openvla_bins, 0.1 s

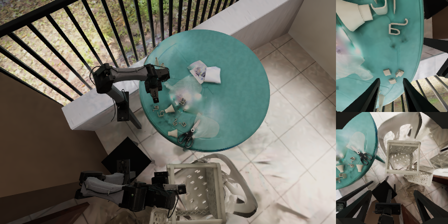R 2 337 804, 44 19 88, 10 96 -26, 92. L -91 -142 1173, 0 27 96, -98 20 -5, 50. Camera 1180, 0 -28 -96

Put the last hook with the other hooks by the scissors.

128 128 128 128 128 128 255 130 139 125 128 130 135 139
